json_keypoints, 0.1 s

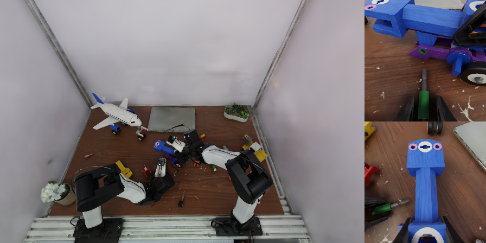R 334 -25 74, 33 63 -71, 89 -45 1, 36. L 262 34 17, 85 -14 -50, -16 -99 1, 32. Camera -120 -53 896, 63 -1 -78, -1 -100 1
{"right": {"points": [293.9, -100.2, 158.5, 308.7, -12.3, 73.4, 358.5, -37.8, 74.1]}, "left": {"points": [159.6, 51.0, 76.7, 258.1, 8.2, 17.1, 266.2, 59.9, 16.4]}}

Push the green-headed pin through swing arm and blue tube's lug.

{"right": {"points": [293.9, -100.6, 158.2, 315.3, -15.8, 73.5, 352.0, -34.6, 74.0]}, "left": {"points": [160.0, 51.9, 74.8, 260.3, 24.3, 14.1, 263.6, 44.1, 13.9]}}
